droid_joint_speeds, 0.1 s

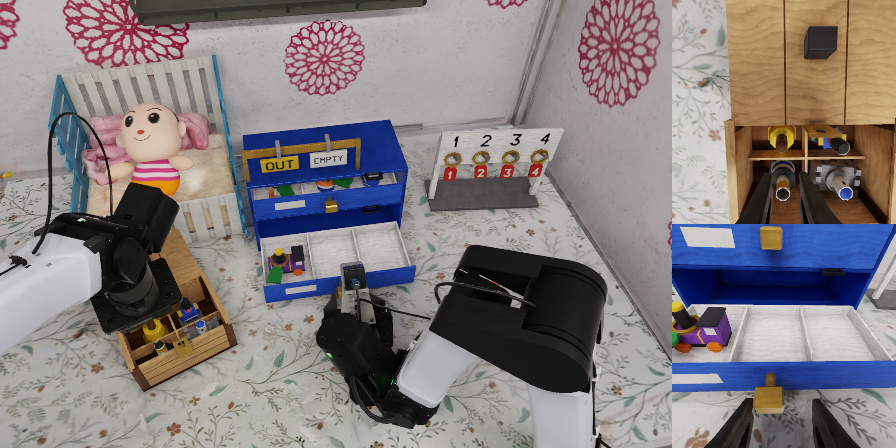R joints 52 110 29 50 51 23, 325 -101 39, 95 -5 -32, -4 -100 3, 45. L joints -24 93 66 -50 -14 -44, 319 200 100, 32 13 -94, 35 -94 0, 21. Camera -119 2 745, 65 -12 -76, -18 -98 0

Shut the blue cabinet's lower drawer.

[-0.07, 0.11, 0.07, 0.07, -0.06, -0.04, 0.50, 0.00, 0.00, 0.00, 0.00, 0.00, 0.00, 0.77]
